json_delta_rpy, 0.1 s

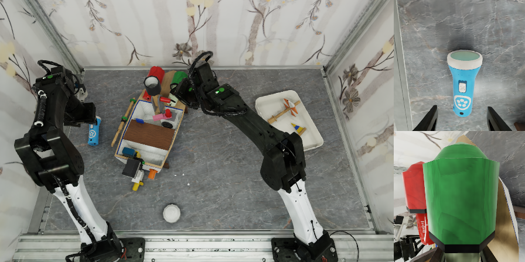R 504 108 150, 46 63 -63, -15 -64 -75, 37. L 423 444 82, 5 1 -100, 10 -99 0, 59. Camera 2 36 858, 45 0 -89, 0 -100 0

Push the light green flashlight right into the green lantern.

{"right": {"position": {"x": 0.8, "y": -0.4, "z": 0.2}, "rotation": {"roll": 0.0, "pitch": -0.1, "yaw": -0.1}, "grip": 0.00}}
